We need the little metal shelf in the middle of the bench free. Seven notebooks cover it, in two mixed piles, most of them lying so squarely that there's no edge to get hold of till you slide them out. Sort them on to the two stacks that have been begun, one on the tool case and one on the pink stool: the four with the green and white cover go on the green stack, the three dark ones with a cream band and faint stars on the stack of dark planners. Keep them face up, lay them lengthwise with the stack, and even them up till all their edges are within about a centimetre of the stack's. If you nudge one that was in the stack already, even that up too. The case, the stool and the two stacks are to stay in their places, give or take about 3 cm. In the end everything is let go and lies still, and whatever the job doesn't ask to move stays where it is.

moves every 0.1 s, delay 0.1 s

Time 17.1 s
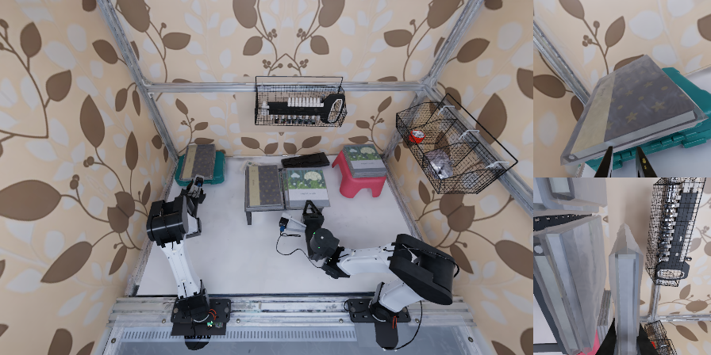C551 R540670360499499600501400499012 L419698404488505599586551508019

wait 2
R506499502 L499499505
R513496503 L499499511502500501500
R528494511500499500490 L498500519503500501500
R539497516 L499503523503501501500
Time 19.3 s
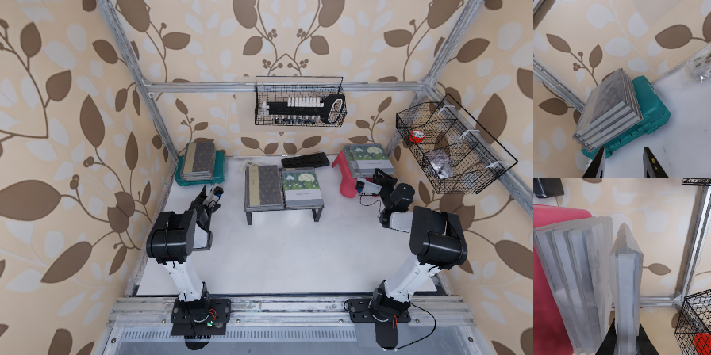C551 R618676404498503600501400503012 L441690387493506600573568501035

R498501505502498499490 L537492434493493524518
R499502504 L537499435491492525513
R500504504 L538507441489492528519
R500505504 L537514445488491530513
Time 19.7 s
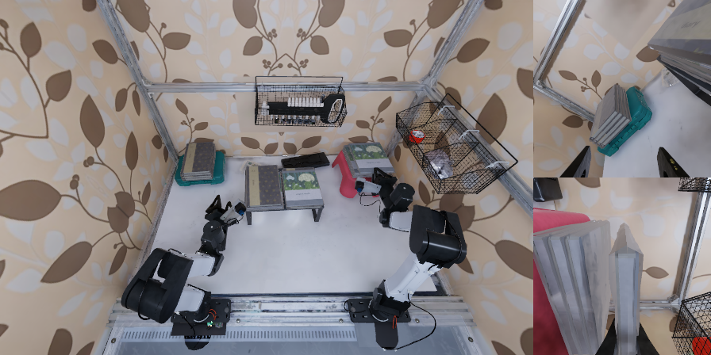C551 R618676404496501600500400501012 L461682366496504600557582499058

R500505503 L540520454488490533520
R499503502 L542520462490490535514
L542511477494490533512
L541503487498491529505
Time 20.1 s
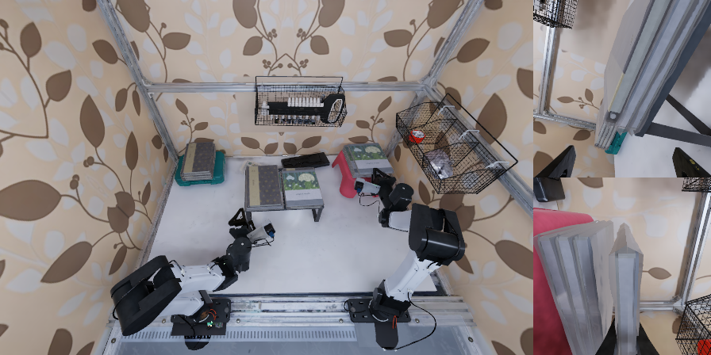C551 R618677405496502600500400502012 L486687350499514599525596487084

L533499497500492523500
L527499503500494520500
L514498507500495515500
L507498509500496511500
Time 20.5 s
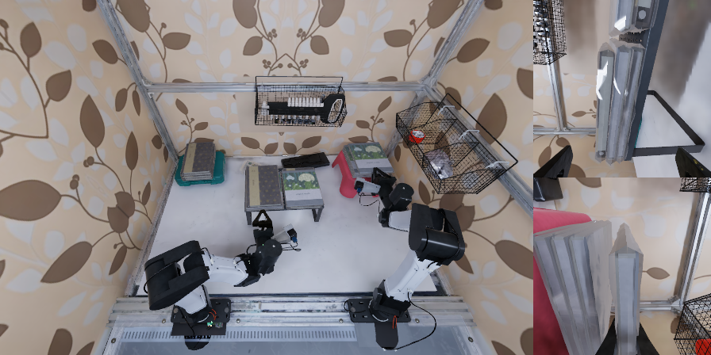C551 R618677405496501600500400501012 L498688350494514599507599487086

L499498505500497507500
L497498502500497504500
L494498501501497502500
L494497501501497501500
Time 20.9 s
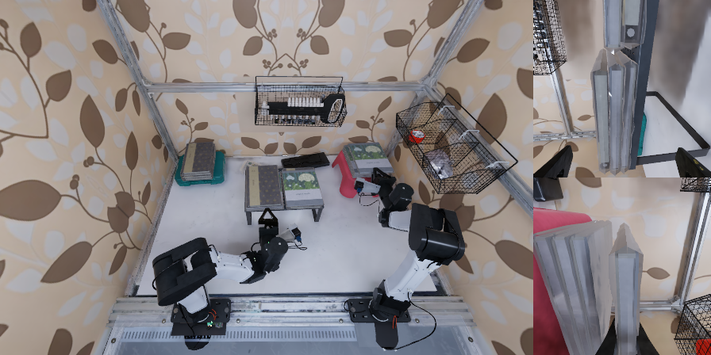C551 R618677405496501600500400501012 L500688351493514599499599486086

L494497501501497500500
L494497501501497500500
L495497501
L496497501
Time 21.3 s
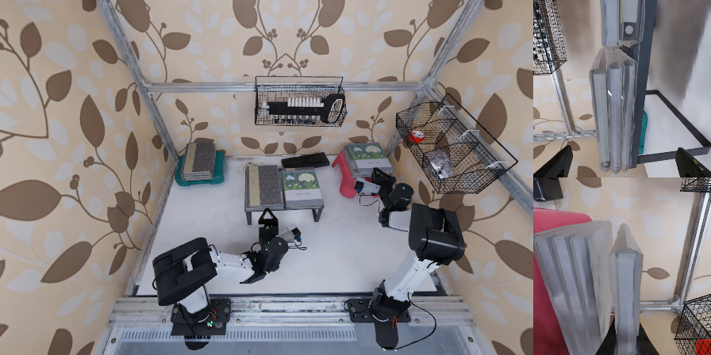C551 R618677405496501600500400501012 L499688351492513599498599486086

L497497501
L499498500
L500498500
hold
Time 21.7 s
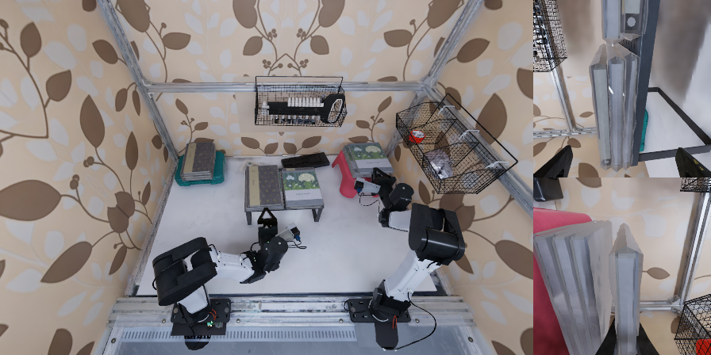C551 R618677405496501600500400501012 L499688352490513599498599487086

hold
hold
hold
hold
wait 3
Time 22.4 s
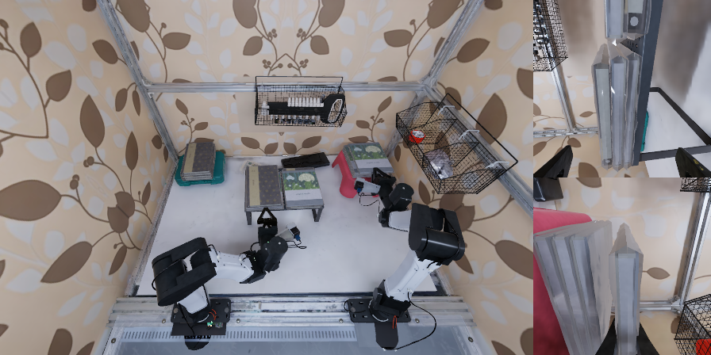C551 R618677405496501600500400501012 L499688352490513599499599487086

hold
R499503498 L500501506
R498505497 L499502513
R497507495 L498503522
R496509494 L499506528
R497508494 L502508529
R497505495 L504508527500504500500
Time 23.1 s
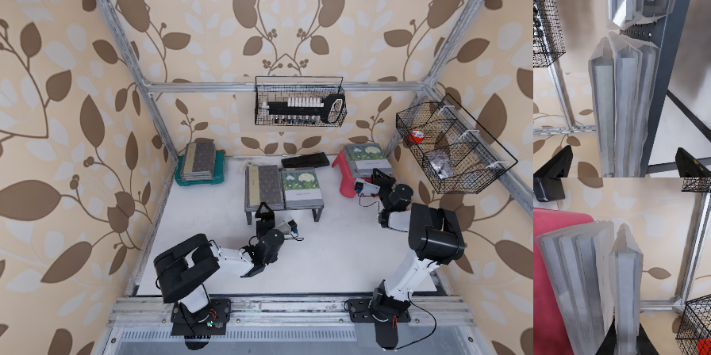C551 R618678405496501600500400501012 L496688359487513598499599487086

R497503496 L507513518501504499500
R497502496 L508519511501504499500
R497503496 L508525505500504499500
R497503496 L505526502500503499500
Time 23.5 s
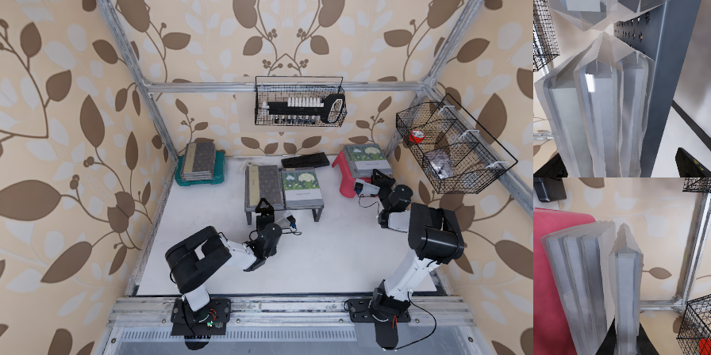C551 R618678404496501600500400501012 L496692364488513598498599487086

R498505497 L503518496
R498506498 L501517490
R498507500500500500505 L500517481498502503500
R499508500 L500517474497502503500
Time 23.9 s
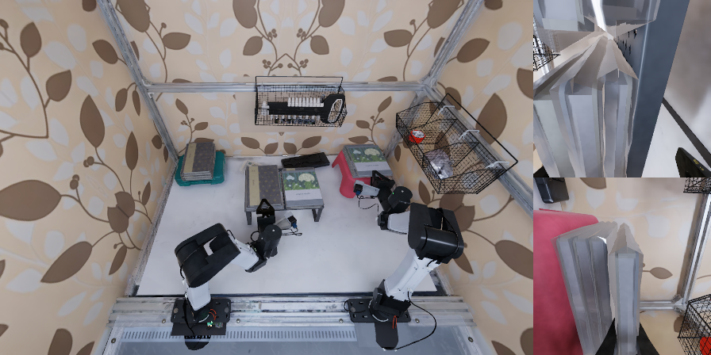C551 R617680404496501600500400501012 L497693365489510599502599490086

R499510500500500500537 L500517471497502504500
R500511500501500500537 L498517472496501504500
R499514499499500501522 L496517478496501504500
R499521498496500502500 L495517482496500505500
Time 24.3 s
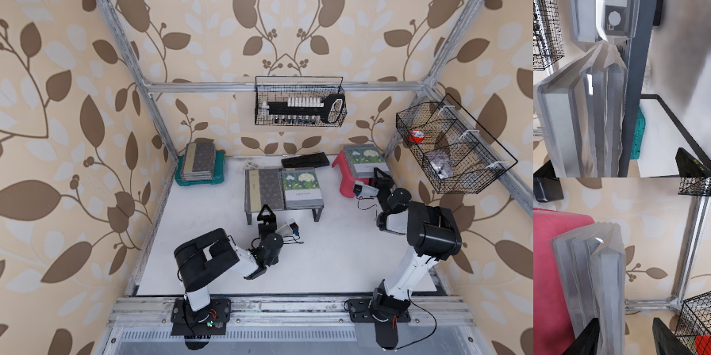C551 R617679404496496600498400496047 L499693357491510599504599491086

R499521493494500502500 L494503492500500505481
R500520490493501502500 L493488499504500506481
R500519481491501511500 L493485503507500507466
R501514474491501519500 L495483504510500507475
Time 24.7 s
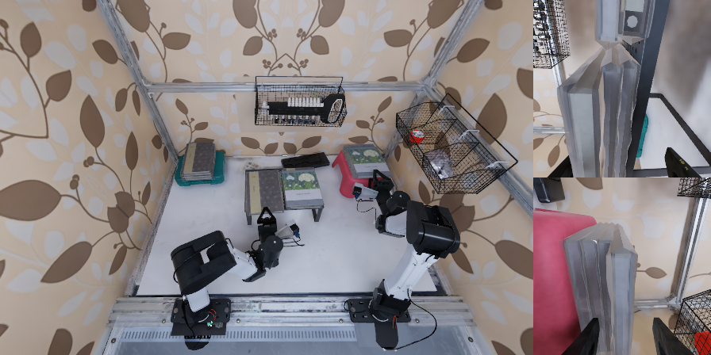C551 R617682402496496600499400496048 L499690356490507599503600493062

R502503471492501538500 L496483503508500504464
R503495472493502553500 L497488501504501504476
R505498480493501565469 L498492499502501502468
R505508486491500572469 L498497499501501502479
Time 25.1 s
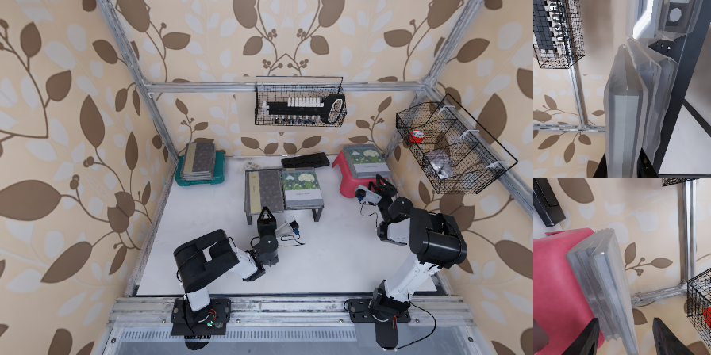C551 R616680394496497600530404498041 L498684358489499599499600501018

R505517493489499567482 L498500499500501501487
R504520495489499559500 L498500499501501500487
R504517496490500540500 L498491499501501500487
R504516496491501526500 L498482499502501500490
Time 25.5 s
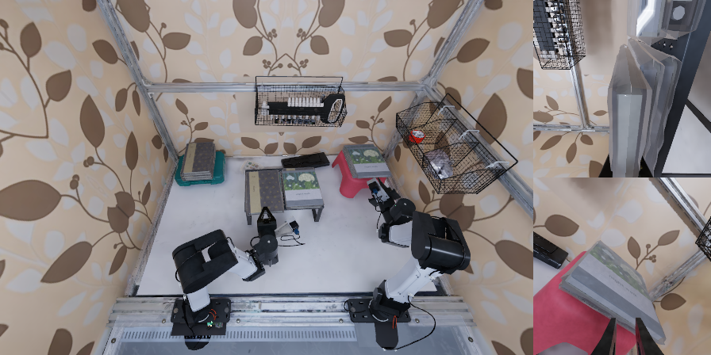C551 R616681392495498600579439503017 L498684357489499599497600501015

R503515496492501515500 L497474499
R504515496492501510500 L498468499504501498490
R504515496492501507500 L500475500503501498490
R504515496492501506500 L502484501503501498490
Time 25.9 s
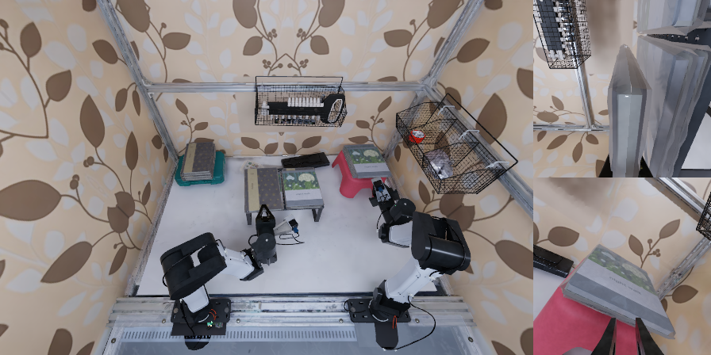C551 R616682392495499600584446503017 L496678357489498599496600501015

R503514501494500504500 L503490502502501498490
R501512506495500503500 L503491502502501497490
R500509512497499501500 L503490502502501496490
R500508517497499501500 L503490502503501496490
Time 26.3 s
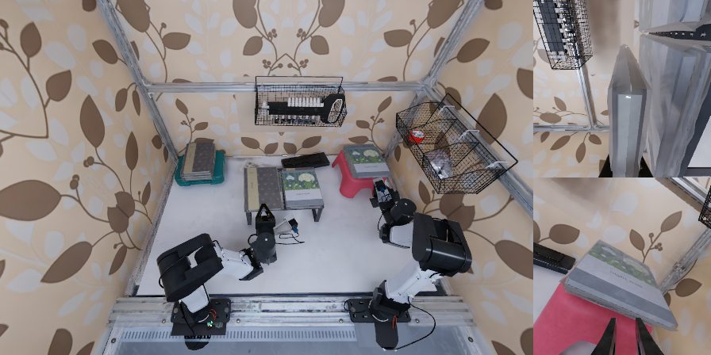C551 R616683391496501600586450504017 L496678357489498599494600501015

R500508515 L503490501503501495490
R499509510497499501500 L503491501503501496490
R499510506497499500500 L502493500502501496490
R499510506497499500500 L501495500502501497490
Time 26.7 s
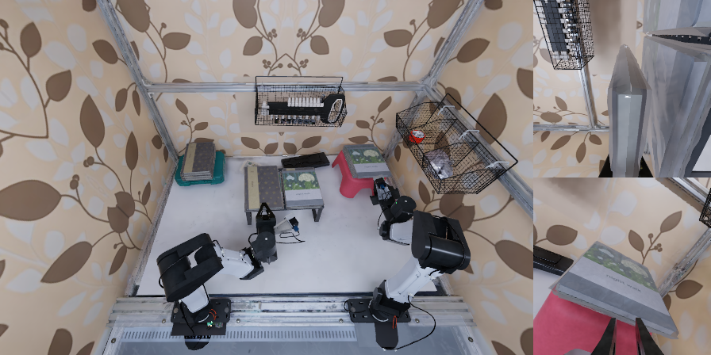C551 R617683394496501600586450504017 L497676357490497599495600502015

R499510506497499500500 L501497500
R499510506
R498508505
R498504503
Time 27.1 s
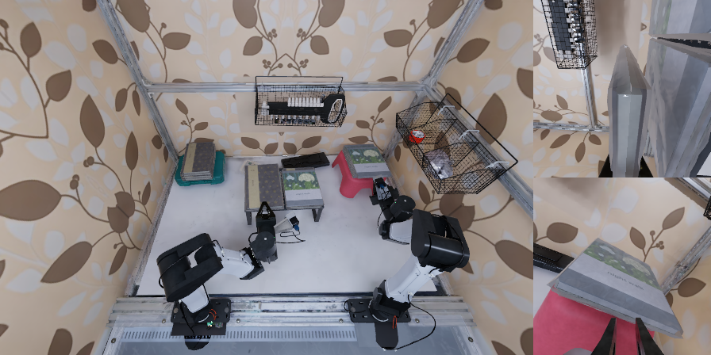C551 R617685395496503600587450505017 L497675357490496599498600504015

R498501502
R498500501
hold
hold
